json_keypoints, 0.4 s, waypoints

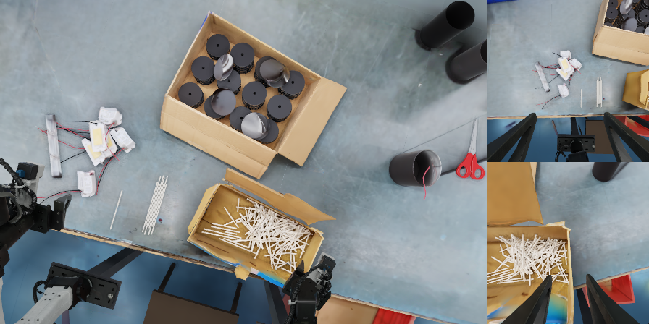R 252 -283 158, 53 -11 -84, -21 -98 0, 49. L 277 356 321, 48 1 -88, 2 -100 0, 94. Camera 428 -50 1255, 4 1 -100, 28 -96 0
{"right": {"points": [188.1, -269.0, 258.7, 259.1, -249.3, 157.9, 244.9, -316.3, 158.1]}, "left": {"points": [218.9, 355.3, 425.9, 277.7, 299.1, 320.9, 275.3, 413.1, 320.4]}}

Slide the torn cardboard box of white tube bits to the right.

{"right": {"points": [186.9, -268.3, 228.8, 257.3, -249.0, 127.7, 243.5, -314.8, 127.9]}}
